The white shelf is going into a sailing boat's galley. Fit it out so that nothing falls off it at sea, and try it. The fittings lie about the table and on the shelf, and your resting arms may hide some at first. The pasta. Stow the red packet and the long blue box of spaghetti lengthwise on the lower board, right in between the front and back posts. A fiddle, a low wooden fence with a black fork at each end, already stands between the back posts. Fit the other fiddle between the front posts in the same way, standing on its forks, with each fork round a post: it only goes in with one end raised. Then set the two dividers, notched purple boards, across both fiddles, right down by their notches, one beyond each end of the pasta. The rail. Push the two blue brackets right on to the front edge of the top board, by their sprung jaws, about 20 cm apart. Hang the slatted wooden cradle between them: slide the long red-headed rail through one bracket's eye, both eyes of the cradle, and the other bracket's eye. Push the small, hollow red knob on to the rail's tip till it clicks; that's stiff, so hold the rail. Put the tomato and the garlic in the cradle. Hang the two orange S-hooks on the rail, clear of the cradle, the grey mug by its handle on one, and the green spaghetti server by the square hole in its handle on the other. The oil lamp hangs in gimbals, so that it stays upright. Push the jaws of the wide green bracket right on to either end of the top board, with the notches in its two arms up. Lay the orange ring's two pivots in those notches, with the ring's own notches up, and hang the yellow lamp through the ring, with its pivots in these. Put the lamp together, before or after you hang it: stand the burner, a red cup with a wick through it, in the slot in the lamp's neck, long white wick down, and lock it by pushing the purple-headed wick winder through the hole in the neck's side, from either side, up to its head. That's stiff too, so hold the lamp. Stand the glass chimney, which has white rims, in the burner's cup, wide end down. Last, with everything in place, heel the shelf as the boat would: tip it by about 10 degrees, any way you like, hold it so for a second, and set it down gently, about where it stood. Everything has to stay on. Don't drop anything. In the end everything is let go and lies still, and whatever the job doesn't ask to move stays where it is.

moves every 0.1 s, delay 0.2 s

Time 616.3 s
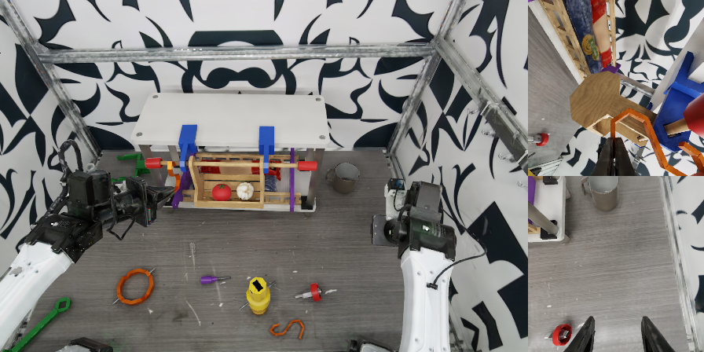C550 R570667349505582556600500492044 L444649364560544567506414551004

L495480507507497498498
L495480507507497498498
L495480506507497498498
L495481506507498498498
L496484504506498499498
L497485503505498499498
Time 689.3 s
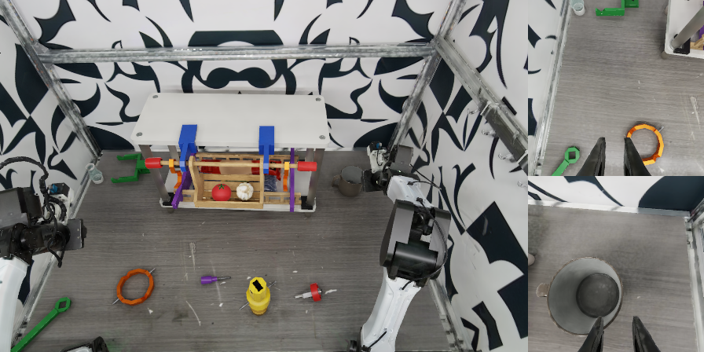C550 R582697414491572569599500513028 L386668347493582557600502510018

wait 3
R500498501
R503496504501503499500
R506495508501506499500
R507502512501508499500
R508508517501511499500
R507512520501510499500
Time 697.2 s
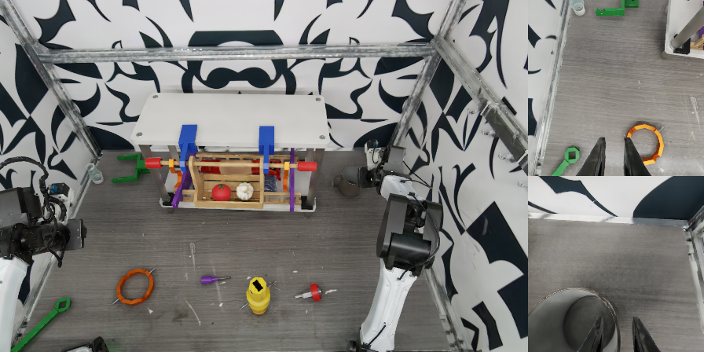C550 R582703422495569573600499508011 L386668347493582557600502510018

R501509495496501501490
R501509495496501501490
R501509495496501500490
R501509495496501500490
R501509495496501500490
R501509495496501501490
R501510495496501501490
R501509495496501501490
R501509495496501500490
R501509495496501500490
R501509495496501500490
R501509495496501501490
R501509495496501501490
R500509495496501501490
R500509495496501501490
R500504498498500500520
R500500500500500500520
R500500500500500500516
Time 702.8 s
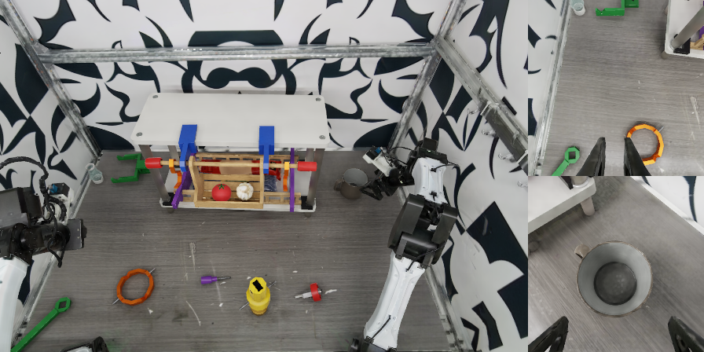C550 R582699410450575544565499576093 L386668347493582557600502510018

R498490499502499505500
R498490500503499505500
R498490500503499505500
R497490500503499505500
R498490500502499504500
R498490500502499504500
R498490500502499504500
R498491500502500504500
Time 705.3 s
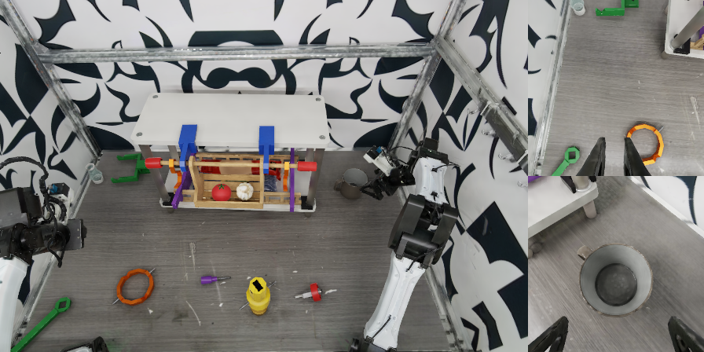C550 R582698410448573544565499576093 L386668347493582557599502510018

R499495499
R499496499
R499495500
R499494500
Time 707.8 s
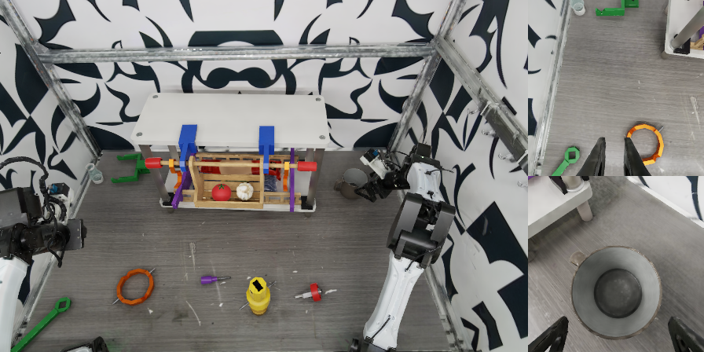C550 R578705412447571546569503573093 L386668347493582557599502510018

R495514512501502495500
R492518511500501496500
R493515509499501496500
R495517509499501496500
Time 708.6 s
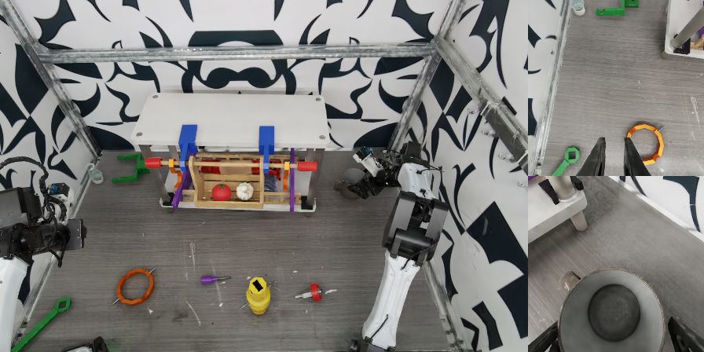C550 R575706417449570550569499572093 L386668347493582557599502510018

R497509500499497498500
R498508500499497498500
R498508500499497498500
R498507501
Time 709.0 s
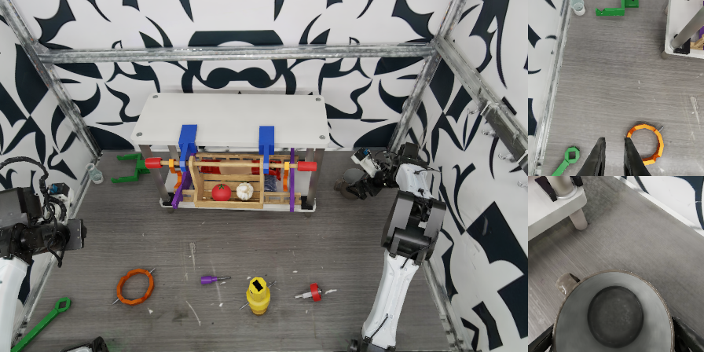C550 R574707416448570549568500573093 L386668347493582557599502510018

R498508501
R498509501
R498509501
R498509502
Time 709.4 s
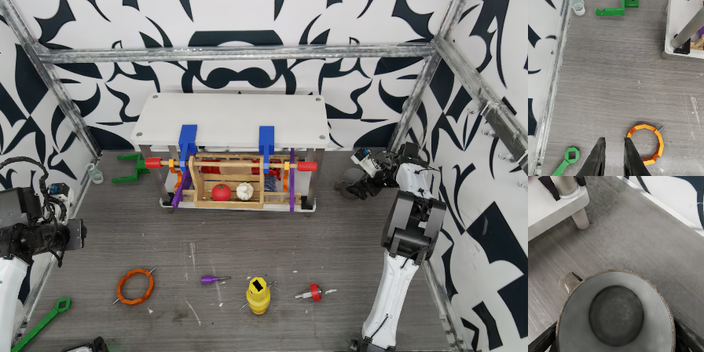C550 R574707416448570548568499574093 L386668347493582557599502510018

R497509502
R497509502
R498509501
R499509501
R498509502
R497509502
R498509502
R498509501
R498509501
R498509502
R498509502
R498509502
R498509501
R498509501
R498509501
R498509501
R498508501
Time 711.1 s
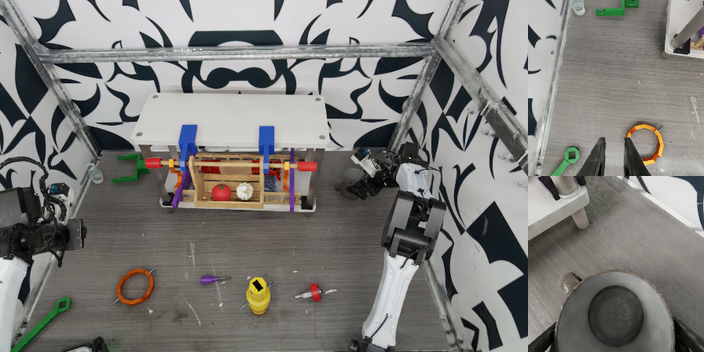C550 R574707417448570548567499574093 L386668347493582557599502510018

R498508501
R499508501
R499508501
R498508501
R498508501
R498508501
R498508500
R498508501
R498508501
R498508501
R498508501
R497510501498500499500
R495512501
R496510501
R498507501
R500507501
R501505501
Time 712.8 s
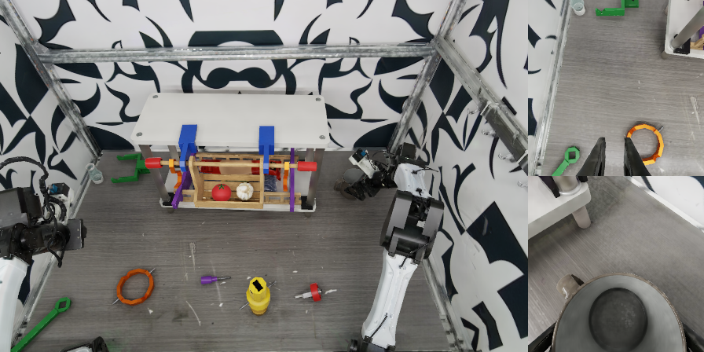C550 R573708417447571547567500575093 L386668347493582557599502510018

R500503501
R500503501
R501503501
R501503501
R501503501
R501503501
R501503501
R501503501
R501503501
R501503501
R501502501
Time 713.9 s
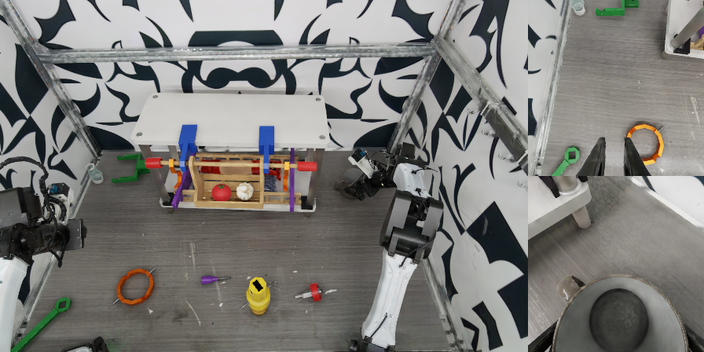C550 R572709417448571547567500574093 L386668347493582557599502510018

hold
hold
hold
R500501500501500500460
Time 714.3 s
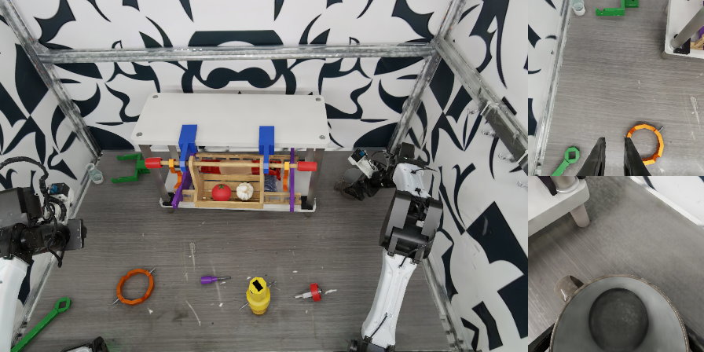C550 R572709417449572547567500574093 L386668347493582557599502510018

R500501500501500500460
R500501499501500500460
R500501499500500501460
R500501499500500501460
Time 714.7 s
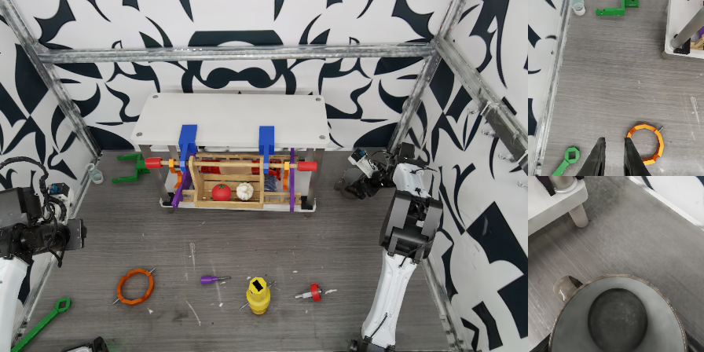C550 R573709417449572548568499574082 L386668347493582557599502510018

R499501498
R499501498
R499501498
R499501498
R499501498
R499501498
R499501498
R500501497
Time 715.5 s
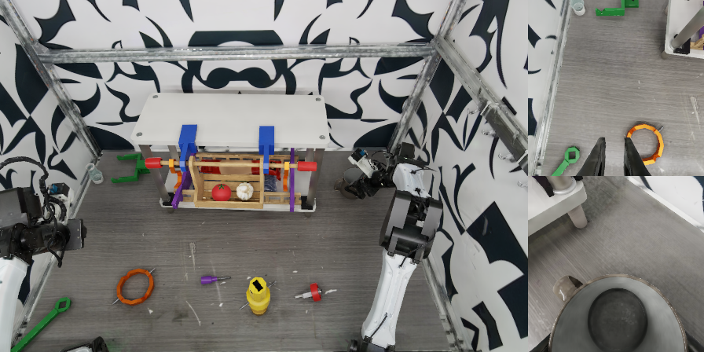C550 R573709418449571548568499573082 L386668347493582557599502510018

R500501497
R500501497
R500501497
R499501497
R500501497
R500493495
R500484492
R500476489
R499468487
R498467488
R499466492
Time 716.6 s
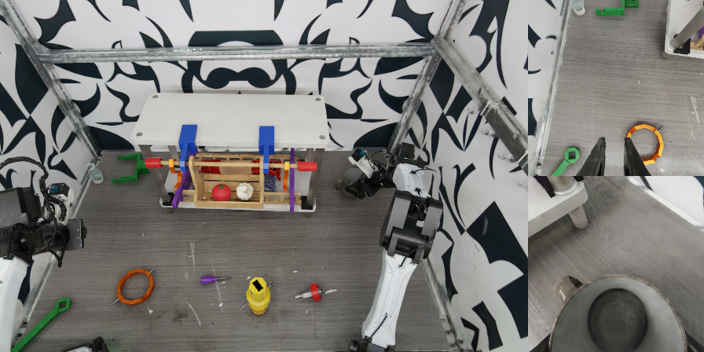C550 R572709416448572547568501574082 L386668347493582557599502510018

R500466496503499499490
R501466498504499498490
R502464500505499498490
R503462502506500498490
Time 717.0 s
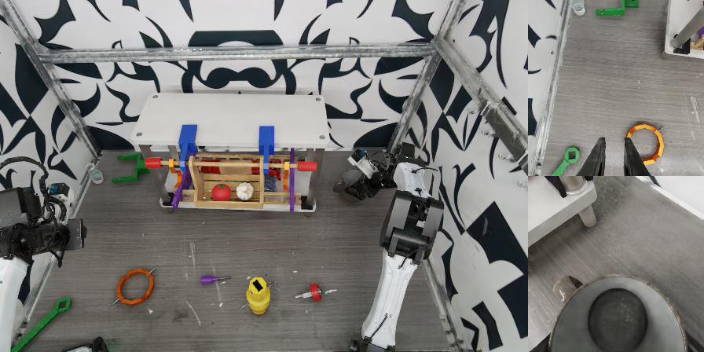C550 R571708414447573544568505573082 L386668347493582557599502510018

R503460503507500498490
R503460502507500498490
R503459502507499497490
R503458503507499497490
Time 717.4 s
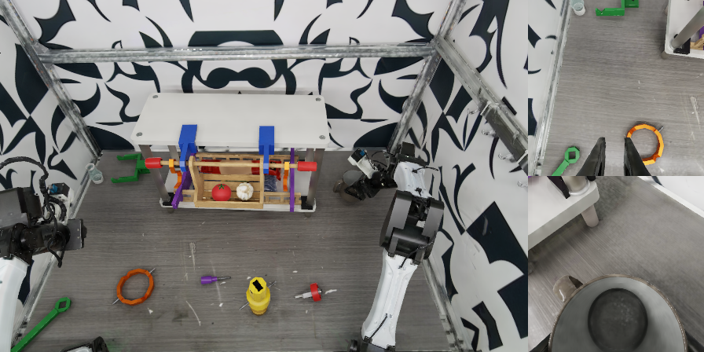C550 R571707414447573543568506573082 L386668347493582557599502510018

R503460503507499498490
R503463502506500498490
R502466501506500498490
R502467501506500498490
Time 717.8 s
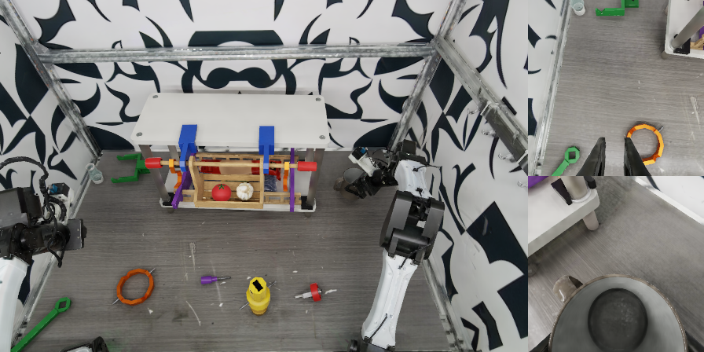C550 R571705414447573544568505574082 L386668347493582557599502510018

R503467502506499498490
R502467502506499498490
R502467502506499498490
R502468502506500498490
R502469501506500498490
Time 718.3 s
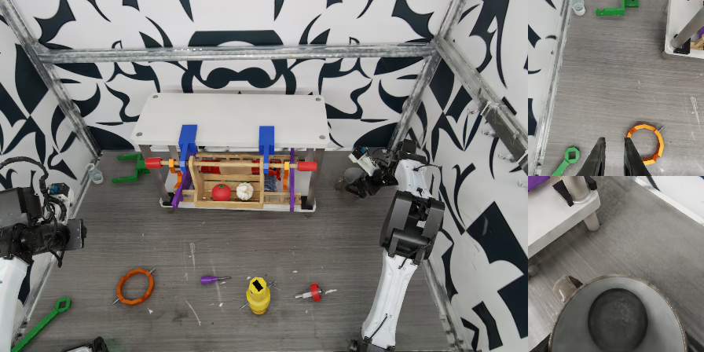C550 R571704414447573544568505573082 L386668347493582557599502510018

R503469502506500498490
R502469502506499498490
R503469502507499498490
R503469502507499498490
R502469502506500498490
R502469502506500498490
R503469502506500498490
R503469502507499498490
R500500500500500500490
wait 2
R502498500
R502497500
R501497500
R501489501502500499490
R502474502505500498490
R503467502507499498490
R503467502507499498490
R502468502507499498490
R502468502507500498490
R502468502507500498490
R502468502507499498490
R502469502506499498490
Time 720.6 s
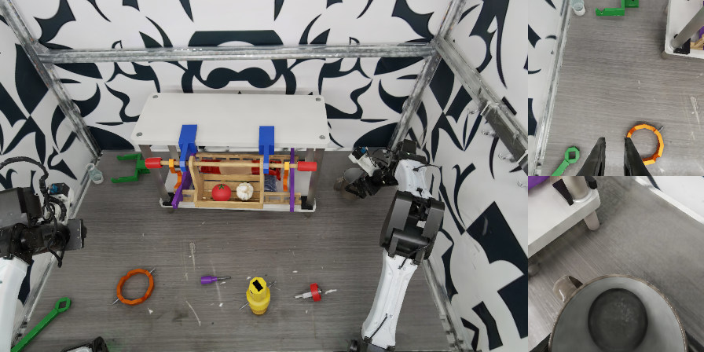C550 R571704414447573543568505573082 L386668347493582557599502510018

R502470502506499498490
R502470502506500498490
R502471502506500498490
R502471502506499498490
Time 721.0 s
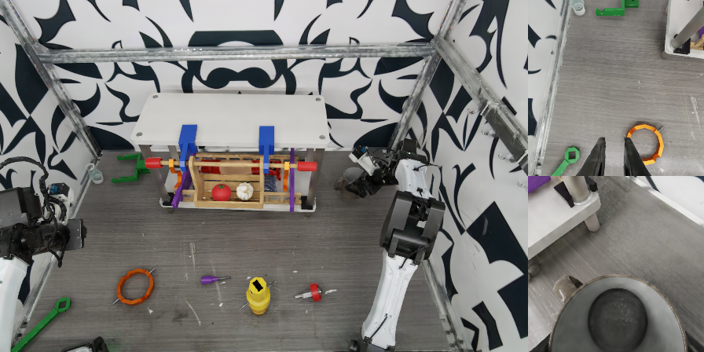C550 R571704414447573544568505573082 L386668347493582557599502510018

R502471502506499498490
R502471502506499498490
R502471502506500498490
R502471502506500498490
R502471502506499498490
R502471502506499498490
R502471502506499498490
R500500500500500500490
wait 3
R498488483500501506490
R495477465500501512490
R491466456500502517490
R490446461505503518490
R487444466506502518490
R481448467505502518490
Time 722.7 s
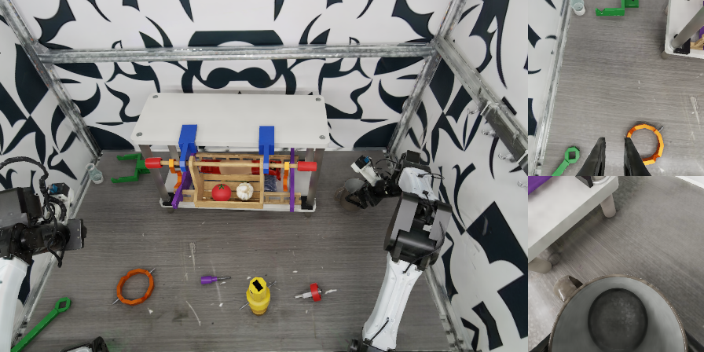C550 R571704401441570541569517570082 L386668347493582557599502510018

R478452467504502519490
R477455465503502519490
R476455467503502519490
R476455467503502520490
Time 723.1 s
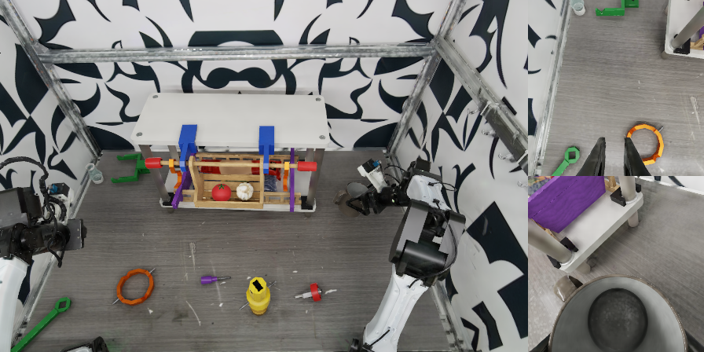C550 R565696390433561542568528568082 L386668347493582557599502510018

R475456467502503520490
R473457467501503520490
R472457467501503520490
R472458469501503520490
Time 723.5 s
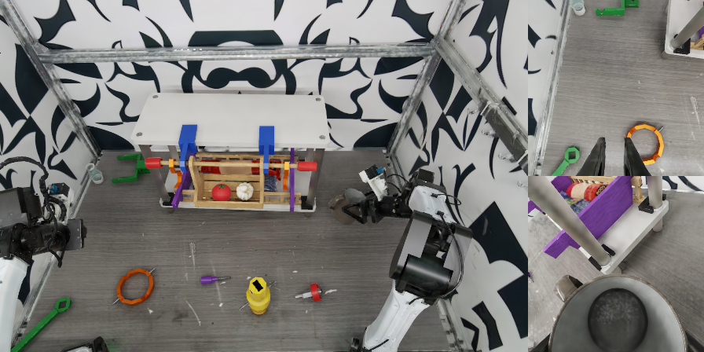C550 R559689379426552543566539564082 L386668347493582557599502510018

R470459470501503520490
R468460471500503521490
R467461472500503521490
R465461474499502521490
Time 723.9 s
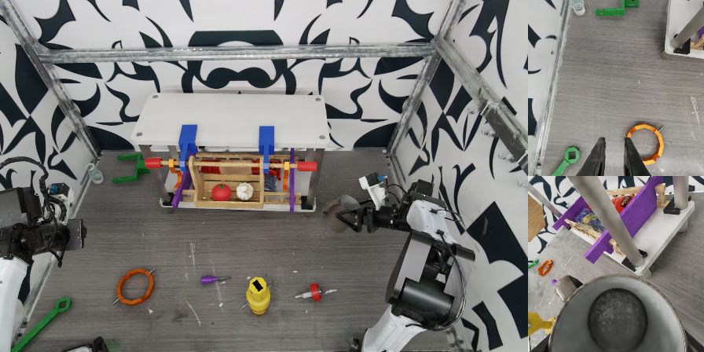C550 R551682369422542546562551559082 L386668347493582557599502510018

R463461475499502521490
R464461477499501521490
R463461480498501521490
R463459484498501521490
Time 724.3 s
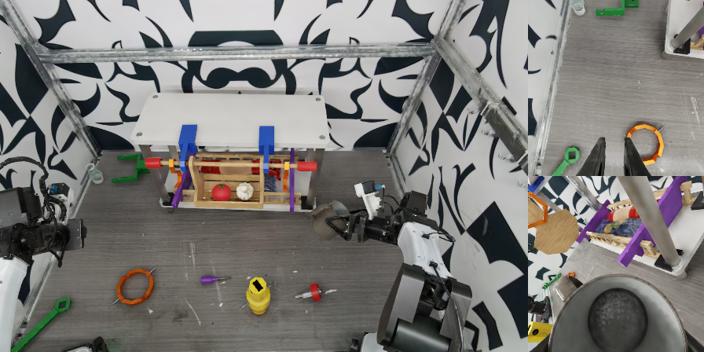C550 R540675359418532548556563554082 L386668347493582557599502510018

R463460486497500520490
R463458490497500520490
R465457496497499519490
R469460500498500516490
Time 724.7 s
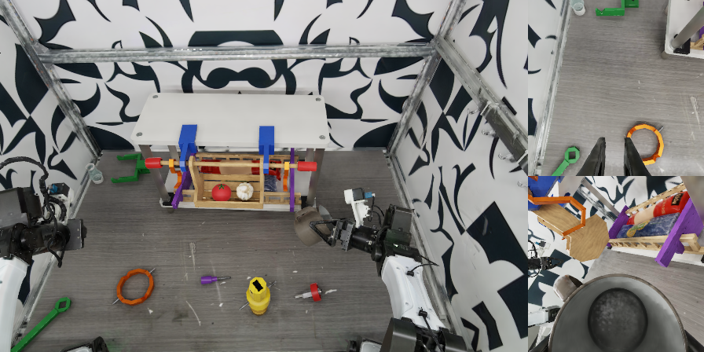C550 R528669353414520548544576548082 L386668347493582557599502510018

R480466504500502511490
R488473511502504508490
R493480517503504505490
R494486518503503504490
